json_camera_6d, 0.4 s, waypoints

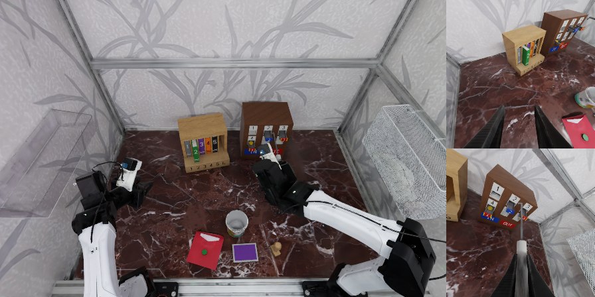R 193 50 801, 26 -46 85, 82 -36 -44, 16. L -261 111 765, 37 -28 89, 91 32 -27, 44. Camera 889, 0 -64 -77
{"right": {"position": [0.193, 0.050, 0.801], "rotation": [-0.508, -0.814, -0.282, 0.822, -0.359, -0.442], "gripper": 0.016}, "left": {"position": [-0.261, 0.111, 0.765], "rotation": [0.202, -0.906, -0.371, 0.908, 0.315, -0.275], "gripper": 0.044}}

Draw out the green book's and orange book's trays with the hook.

{"right": {"position": [0.199, 0.095, 0.839], "rotation": [-0.400, -0.861, -0.315, 0.898, -0.298, -0.324], "gripper": 0.000}, "left": {"position": [-0.261, 0.111, 0.765], "rotation": [0.202, -0.906, -0.373, 0.908, 0.316, -0.274], "gripper": 0.045}}
